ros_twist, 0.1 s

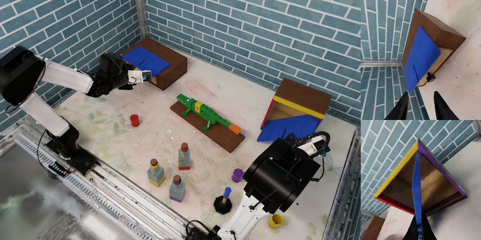R 436 -333 125, 98 16 -13, 2 -71 -71, 5. L 383 307 132, 88 17 -44, -36 -34 -87, 38. Camera -164 -296 817, 51 35 -78, 57 -82 0

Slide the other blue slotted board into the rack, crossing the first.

right_twist: {linear: {x: 0.000, y: 0.000, z: 0.000}, angular: {x: 0.00, y: 0.00, z: 0.00}}
right_gripper: {position: 0.000}
left_twist: {linear: {x: 0.012, y: -0.018, z: -0.073}, angular: {x: 0.49, y: -0.12, z: -0.09}}
left_gripper: {position: 0.039}
